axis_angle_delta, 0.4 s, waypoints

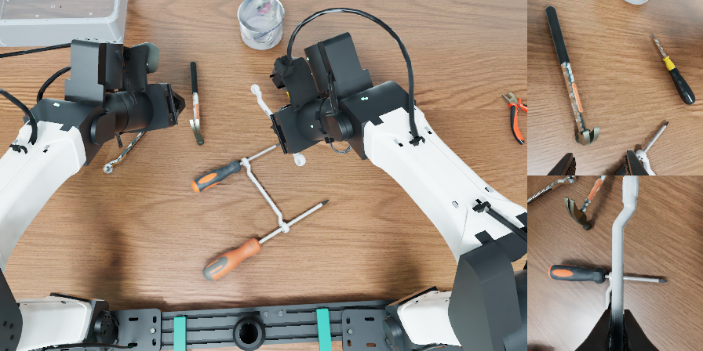R 313 -50 151, 28 51 -81, 53 -79 -32, 8. L 360 128 145, 50 -42 -76, -10 -90 43, 29. Camera -19 -32 841, 34 1 -94, -1 -100 -2

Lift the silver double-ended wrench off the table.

right position: -3.2 -5.7 -1.2; rotation: -0.85 -0.52 0.08 12.2; gripper: 0.0
left position: 1.3 3.9 -1.5; rotation: 0.69 0.02 -0.72 22.9; gripper: 3.3
